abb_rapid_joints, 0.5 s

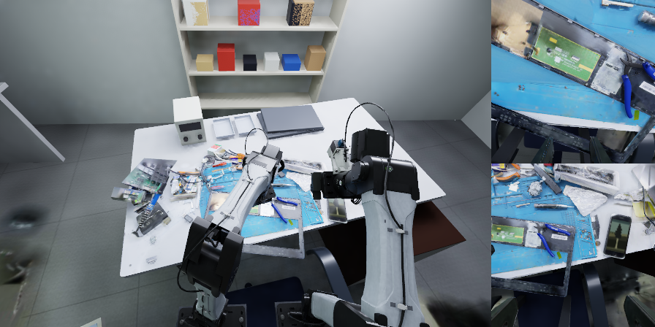R joints -12 77 98 -84 -6 -11, 274 -192 299, 46 1 -89, 0 -100 -1, 92. L joints -26 101 91 -73 -6 -44, 320 6 146, 14 4 -99, 29 -96 0, 33. Camera -42 64 806, 63 -4 -78, -4 -100 2
T_ROB_R: MoveAbsJ [-12.1,76.6,97.7,-83.9,-6.1,-10.5], vmax, fine, tool0;
T_ROB_R: g_MoveTo 92.2;
T_ROB_L: MoveAbsJ [-26.3,101.5,91.0,-73.4,-5.7,-43.5], vmax, fine, tool0;
T_ROB_L: g_MoveTo 33.2;

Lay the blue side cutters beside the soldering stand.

T_ROB_L: MoveAbsJ [-32.3,116.4,102.3,-72.8,-2.2,-58.2], vmax, fine, tool0;
T_ROB_L: g_MoveTo 32.2;
